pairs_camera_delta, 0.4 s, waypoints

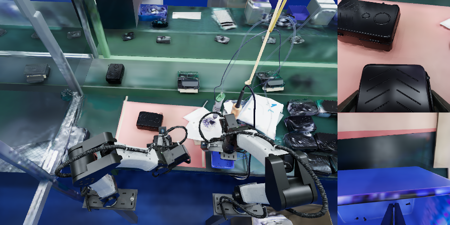R 250 183 933, 2 44 90, 11 -90 43, 3. L -27 145 929, -6 -28 96, 100 -4 5, 88. Camera 891, 1 -56 -83

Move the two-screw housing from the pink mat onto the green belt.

R: position x=-1 y=+1 z=+2 rotation rx=+0.0 ry=+0.2 rz=+0.3 grip=-3 | L: position x=-1 y=-29 z=-42 rotation rx=-0.5 ry=-0.5 rz=+0.4 grip=-6
